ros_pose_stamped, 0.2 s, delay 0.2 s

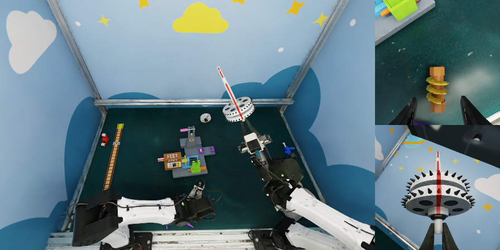R 282 -124 431, 80 37 47, 11 -86 50, 11. L 134 33 57, 44 -22 -87, -46 -89 -1, 59. Camera -112 78 906, 63 -3 -78, -2 -100 2
right_pose: {position: {x: 0.2819, y: -0.1240, z: 0.4312}, orientation: {x: 0.448, y: 0.254, z: 0.854, w: 0.069}}
right_gripper: {position: 0.0115}
left_pose: {position: {x: 0.1341, y: 0.0333, z: 0.0569}, orientation: {x: 0.940, y: -0.229, z: 0.247, w: 0.056}}
left_gripper: {position: 0.0588}

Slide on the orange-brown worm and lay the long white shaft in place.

right_pose: {position: {x: 0.2819, y: -0.1239, z: 0.4311}, orientation: {x: 0.448, y: 0.255, z: 0.854, w: 0.068}}
right_gripper: {position: 0.0000}
left_pose: {position: {x: 0.1447, y: 0.0233, z: 0.0373}, orientation: {x: 0.934, y: -0.229, z: 0.266, w: 0.069}}
left_gripper: {position: 0.0595}
